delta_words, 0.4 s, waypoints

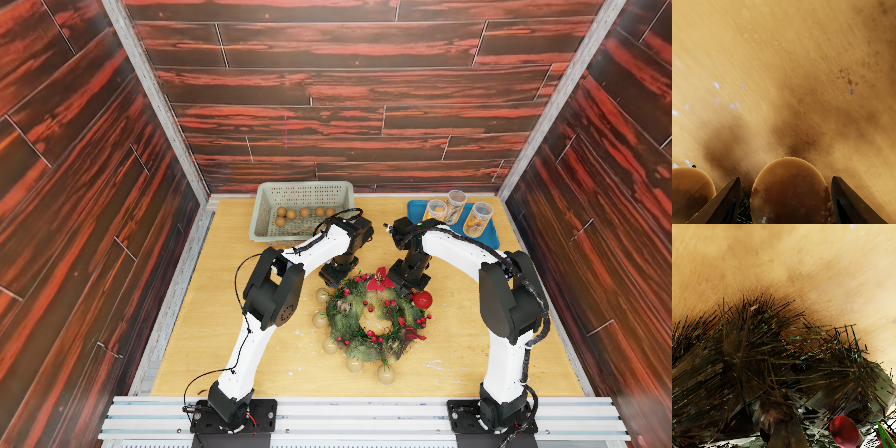R 179 825 422, -16 97 -18, 79 2 -62, 0. L -8 848 491, -15 98 9, 61 2 79, 66. Camera 892, -1 77 64, 100 1 0

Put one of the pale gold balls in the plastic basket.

R right 6 down 29 tipright 2 open 1 L up 2 tipaway 0 close 5
